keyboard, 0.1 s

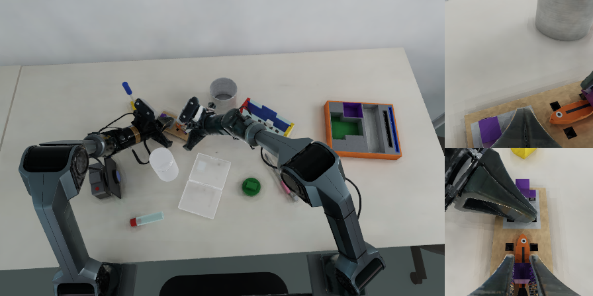R -118 814 418, -67 67 32, 44 1 90, 13. L -175 833 446, 62 50 60, 69 1 -72, 0. Camera 860, -1 92 39, 100 1 0

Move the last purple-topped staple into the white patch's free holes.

R> r4 x13
